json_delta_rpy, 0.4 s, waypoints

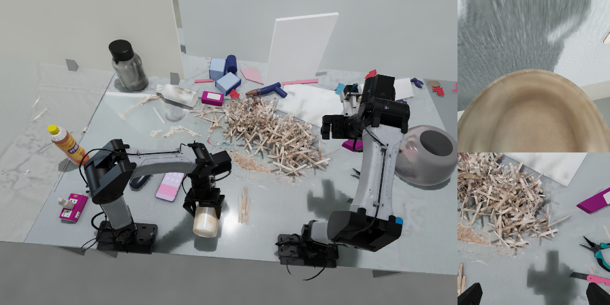R 280 -350 311, 46 2 -89, 3 -100 0, 95. L 64 38 93, -52 -14 -84, -4 -98 19, 80. Camera -190 -44 940, 51 3 -86, 7 -100 1

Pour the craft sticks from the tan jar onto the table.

{"right": {"position": {"x": -0.1, "y": 0.1, "z": 0.1}}, "left": {"position": {"x": 23.9, "y": 52.5, "z": -20.7}, "rotation": {"roll": 11.1, "pitch": -3.1, "yaw": -3.2}, "grip": 0.41}}
